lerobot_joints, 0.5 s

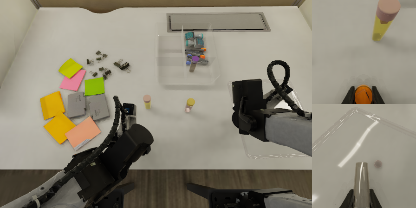R joints 5 87 29 -5 44 50, 285 -320 41, 39 -66 -64, -84 -55 5, 23. L joints -47 63 17 -9 -25 -34, 217 101 42, 66 -9 -74, -11 -99 2, 25. Camera 82 27 541, 41 1 -91, 0 -100 -1
{"right_j1.pos": 5.3, "right_j2.pos": 87.1, "right_j3.pos": 28.9, "right_j4.pos": -4.7, "right_j5.pos": 44.1, "right_j6.pos": 49.6, "right_grip.pos": 24, "left_j1.pos": -47.5, "left_j2.pos": 63.2, "left_j3.pos": 16.7, "left_j4.pos": -8.9, "left_j5.pos": -25.1, "left_j6.pos": -33.6, "left_grip.pos": 26}

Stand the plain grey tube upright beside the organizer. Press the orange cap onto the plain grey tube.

{"right_j1.pos": -0.8, "right_j2.pos": 87.3, "right_j3.pos": 57.9, "right_j4.pos": -52.3, "right_j5.pos": 18.5, "right_j6.pos": 57.8, "right_grip.pos": 0, "left_j1.pos": -32.3, "left_j2.pos": 66.9, "left_j3.pos": 44.2, "left_j4.pos": -45.3, "left_j5.pos": 5.8, "left_j6.pos": -43.5, "left_grip.pos": 0}
